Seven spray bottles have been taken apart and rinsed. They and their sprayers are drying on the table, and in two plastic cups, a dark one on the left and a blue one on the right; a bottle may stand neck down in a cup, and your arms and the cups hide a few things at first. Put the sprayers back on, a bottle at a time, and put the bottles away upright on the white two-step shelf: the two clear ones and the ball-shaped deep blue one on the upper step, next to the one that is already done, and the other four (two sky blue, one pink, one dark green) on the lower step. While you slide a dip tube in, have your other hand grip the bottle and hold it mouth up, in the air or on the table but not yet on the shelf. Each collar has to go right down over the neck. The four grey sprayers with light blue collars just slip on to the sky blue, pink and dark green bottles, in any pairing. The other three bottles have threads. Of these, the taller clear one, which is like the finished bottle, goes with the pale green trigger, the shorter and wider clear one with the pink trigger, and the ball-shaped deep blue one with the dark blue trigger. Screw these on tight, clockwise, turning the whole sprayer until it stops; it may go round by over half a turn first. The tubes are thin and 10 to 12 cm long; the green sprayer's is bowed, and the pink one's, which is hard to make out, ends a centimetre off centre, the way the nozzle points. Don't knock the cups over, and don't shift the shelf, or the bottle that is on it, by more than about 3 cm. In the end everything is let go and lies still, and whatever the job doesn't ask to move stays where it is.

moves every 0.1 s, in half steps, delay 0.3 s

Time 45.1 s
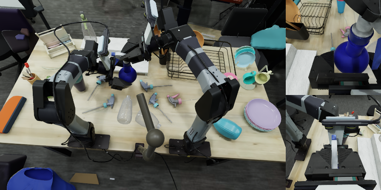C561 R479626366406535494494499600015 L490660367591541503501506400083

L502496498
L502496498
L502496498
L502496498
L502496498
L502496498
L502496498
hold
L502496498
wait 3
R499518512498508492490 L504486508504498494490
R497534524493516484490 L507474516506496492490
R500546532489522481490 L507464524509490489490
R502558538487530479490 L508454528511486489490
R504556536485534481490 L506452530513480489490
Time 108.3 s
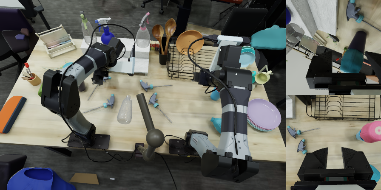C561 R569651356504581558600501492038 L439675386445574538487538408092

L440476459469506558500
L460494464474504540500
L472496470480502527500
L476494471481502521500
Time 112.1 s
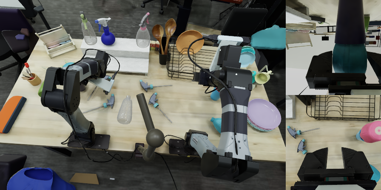C561 R569651356504581558600501492038 L407681381415546525471498404092

L502502504
hold
hold
hold
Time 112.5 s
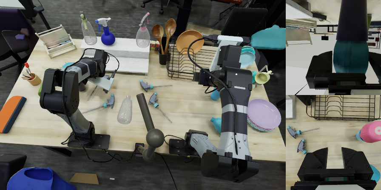C561 R569651356504581558600501492038 L407680382415546527471502404092

hold
L500498502500500500460
L500498502500500500460
L500498502500500500460
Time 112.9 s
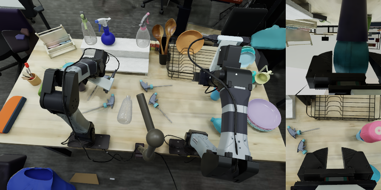C561 R569651356504581558600501492038 L407680382416547527471502404092

L500498502500500500460
L500498502500500500460
L500496494496500500490
L497494488490500503490
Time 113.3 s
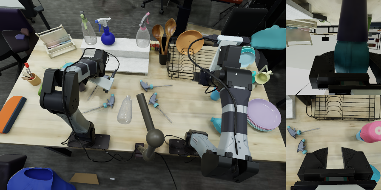C561 R569651356504581558600501492038 L407680382416547527471502404082

L497482484490500503490
L497470482488500503490
L497452484490500503490
L497438486492500502490
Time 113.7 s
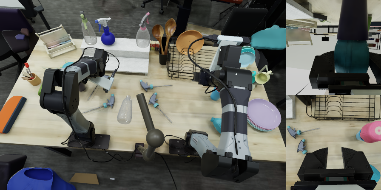C561 R569651356504581558600501492038 L407679382416547526471501404082

L499432486500498498490
L501436486504496494490
L495444482515488483490
L491452481529482474490
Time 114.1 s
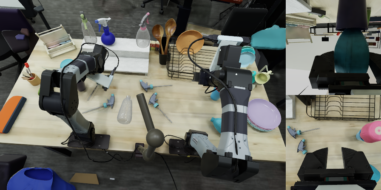C561 R569651356504581558600501492038 L407672382416547525471499404082

L479462477550468461490
L475468477567460452490
L470480472577452445490
L472490468581450441490
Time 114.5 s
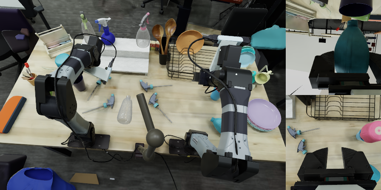C561 R569651356504581558600501492038 L406662381418552526477511403082

L478504465581448439490
L484518467578446437490
L494540468572446436490
L498550472572444434490
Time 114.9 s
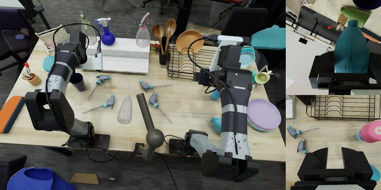C561 R569651356504581558600501492038 L400657376425561526503542409082

L504560474570442432490
L507562476570440432490
L511566479568438434490
L513570481566436434490
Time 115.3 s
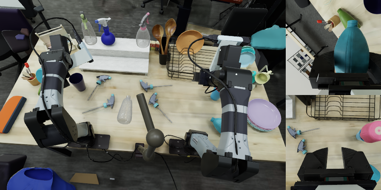C561 R569651356504581558600501492038 L394660366437572528547564440082

L513572483564434436490
L511572485562432436490
L511572485560428438490
L511572485559426440490
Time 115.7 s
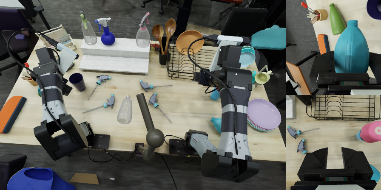C561 R569651356504581558600501492038 L393670357450582530581556481082

L507570484557426447490
L503566482553426451490
L495562488548436463490
L490560495541446474490
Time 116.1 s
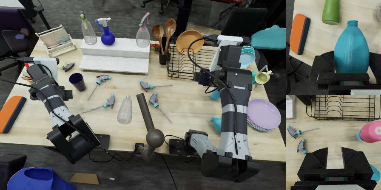C561 R569651356504581558600501492038 L392682348462587531591530527082

L486558501529466488490
L482556503518480497490
L488546509512492501490
L495540510508498502490
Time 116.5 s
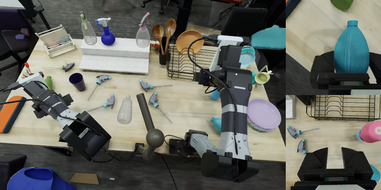C561 R569651356504581558600501492038 L392694340467589533579506561082

L503532510506500498490
L508528506504500496490
L506518508
L504514508
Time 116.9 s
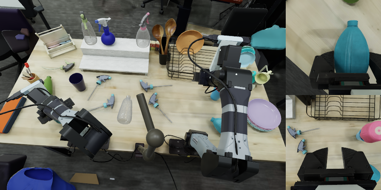C561 R569651356504581558600501492038 L392702338467589533575504566082

L503510510
L503510510
L503510510
L503510510
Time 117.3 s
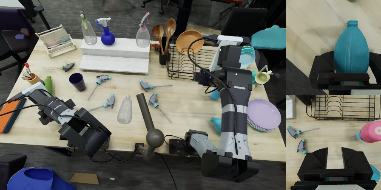C561 R569651356504581558600501492038 L392704338468589532575503566082

L502508508
L500502508
L500500506
hold
hold
